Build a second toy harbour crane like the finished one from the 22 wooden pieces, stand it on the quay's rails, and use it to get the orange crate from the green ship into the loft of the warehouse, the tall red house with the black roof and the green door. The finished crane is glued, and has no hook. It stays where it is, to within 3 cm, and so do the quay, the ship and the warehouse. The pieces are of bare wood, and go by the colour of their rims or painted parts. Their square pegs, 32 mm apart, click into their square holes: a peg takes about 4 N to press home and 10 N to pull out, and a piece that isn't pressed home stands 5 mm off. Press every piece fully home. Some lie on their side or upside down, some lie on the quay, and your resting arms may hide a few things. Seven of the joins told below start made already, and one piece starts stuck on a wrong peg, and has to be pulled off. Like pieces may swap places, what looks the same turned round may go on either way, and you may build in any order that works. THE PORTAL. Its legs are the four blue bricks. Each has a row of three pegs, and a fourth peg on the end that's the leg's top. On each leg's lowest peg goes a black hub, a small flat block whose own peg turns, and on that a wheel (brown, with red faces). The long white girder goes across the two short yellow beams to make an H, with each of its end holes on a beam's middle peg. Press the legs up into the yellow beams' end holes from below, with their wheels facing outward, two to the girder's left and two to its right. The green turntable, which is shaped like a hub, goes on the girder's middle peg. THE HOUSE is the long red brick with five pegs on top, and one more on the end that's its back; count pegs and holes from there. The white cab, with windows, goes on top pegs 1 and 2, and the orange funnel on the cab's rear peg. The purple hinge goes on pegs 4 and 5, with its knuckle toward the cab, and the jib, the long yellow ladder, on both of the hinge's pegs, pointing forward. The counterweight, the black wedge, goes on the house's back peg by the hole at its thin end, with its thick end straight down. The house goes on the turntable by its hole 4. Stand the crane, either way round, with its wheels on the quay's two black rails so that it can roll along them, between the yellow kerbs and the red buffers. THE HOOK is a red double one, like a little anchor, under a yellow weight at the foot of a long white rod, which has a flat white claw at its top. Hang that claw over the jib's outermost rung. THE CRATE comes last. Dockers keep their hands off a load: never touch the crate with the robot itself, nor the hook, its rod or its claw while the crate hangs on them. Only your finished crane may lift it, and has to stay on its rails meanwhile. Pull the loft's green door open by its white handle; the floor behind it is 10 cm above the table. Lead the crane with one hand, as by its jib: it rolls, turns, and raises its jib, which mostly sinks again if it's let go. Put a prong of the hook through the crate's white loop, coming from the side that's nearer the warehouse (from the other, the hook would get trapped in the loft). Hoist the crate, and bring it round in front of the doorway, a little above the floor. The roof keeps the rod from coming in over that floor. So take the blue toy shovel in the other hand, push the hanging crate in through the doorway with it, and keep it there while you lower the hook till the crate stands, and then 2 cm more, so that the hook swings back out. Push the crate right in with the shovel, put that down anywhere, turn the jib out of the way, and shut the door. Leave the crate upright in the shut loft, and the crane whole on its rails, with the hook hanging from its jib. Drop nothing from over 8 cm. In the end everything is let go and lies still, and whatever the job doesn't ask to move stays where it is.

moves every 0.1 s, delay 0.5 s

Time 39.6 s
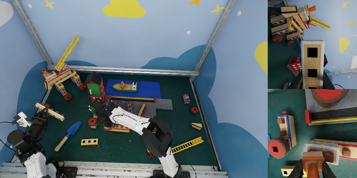C551 R466707344482595526597522489030 L391674348516496599524403492031

R502502497
R501502497
R501502497
R501502497
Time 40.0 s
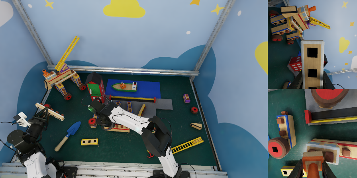C551 R466707344483595526597521488030 L391674348516496599524403492031

R501502497
R501502497
R501502497
R501502498
R501502498
R501502498
R501502499
R501502499
R501502499
R501502499
R501502499
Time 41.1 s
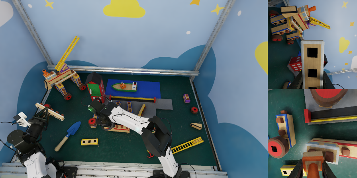C551 R466707343483595525597520488030 L391674348516496599524403492031

R501502499
R501502499
R501502499
R500500502499500501490
R498499504500500502490
R498499504
R498499503
R498499503
R498499503
R498499503
R498499503
R498499503
R498499503
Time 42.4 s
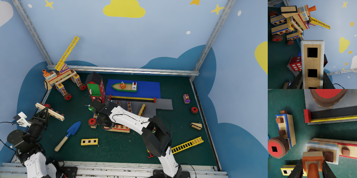C551 R467707343482595524597521488030 L391674348516496599524403492031

R498499503
R498499503
R498499503
R498499503
R498499503
R498500503
R498500503
R499501502500500500490
R500502501
R500502501
R500502501
R500503501
R500502501
R500502501
R500502501
R500502501
R500502501
R500502501
R500502501
R500502501
R500502501
R500502501
R500502501
R500502500
R499501502
R498500503500500501490
R498500503
R498500503
R498500502
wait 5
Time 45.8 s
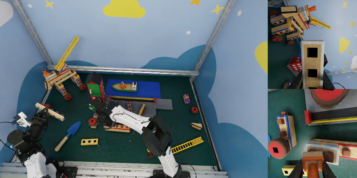C551 R466707344481595524597522488031 L391674348516496599524403492031

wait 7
R500501500500500499490
R501502500
R501503499499499499490
R501503499
R501503499
R501502499
R501503499
R501503499
R501503499
R501503499
R501503499
R501503499
R501503499
R501503499
R501503499
R501503499
R501503499
R500501501
R498500503
R498500502
R499500502
hold
hold
hold
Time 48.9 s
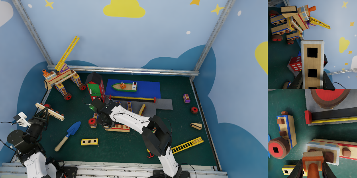C551 R466707344481595523597522488030 L391674348516496599524403492031

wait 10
R500501500
R501502500
R501502500
R501503499
R501502499
R501502499
R501502499
R501503499
R501502499
R501503499
R501503499
R501503499
R501502499
R501502499
R501502500
R501503499
R501503499
R504496497499500499490
R506489494
R504486497
R501484500
R502483499
R502482498
R503480498503500502490
R503480499503500502490
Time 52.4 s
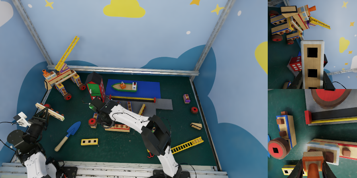C551 R467707344482596522597521488030 L391674348516496599524403492031

R503480499503500502490
R503483499503500502490
R503486498503500502490
R503488498503500502490
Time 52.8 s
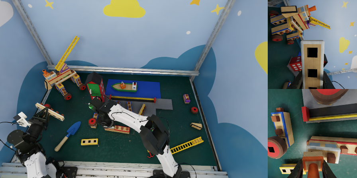C551 R467708343484597518598518488030 L391674348516496599524403492031

R503490498503500502490
R503491498503500502490
R503491498503500502490
R503491498
R503491498
R503491498
R503491498
R503491499
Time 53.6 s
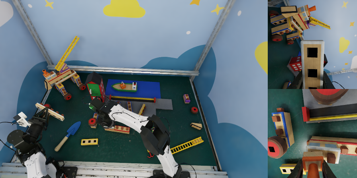C551 R467708343483597519597519488030 L391674348516496599524403492031

R504491499
R504492500
R504492500
R504492500
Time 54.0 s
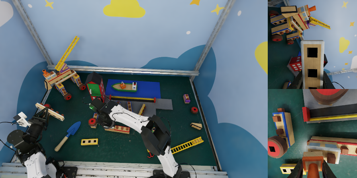C551 R467708343482596520597520488030 L391674348516496599524403492031

R503492499
R503492499
R503492499
R504492500
R504492500
R504492500
R503492500
R503492500
R503492501
R502492501
R502492501
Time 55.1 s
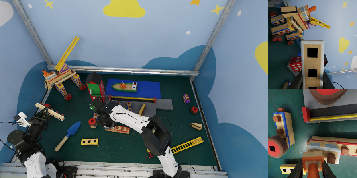C551 R467708343482596520597521488030 L391674348516496599524403492031

R501492501
R502488498503501501490
R503484495505502502490
R502484495504502502490
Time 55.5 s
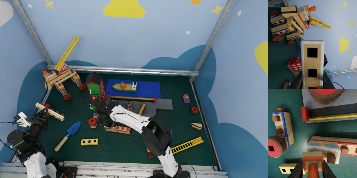C551 R467708343482596520597520488030 L391674348516496599524403492031

R499485498504502503490
R496490502503502503490
R496495503502502503490
R495495503502502503490
R494495504502502504490
R493493504503502504490
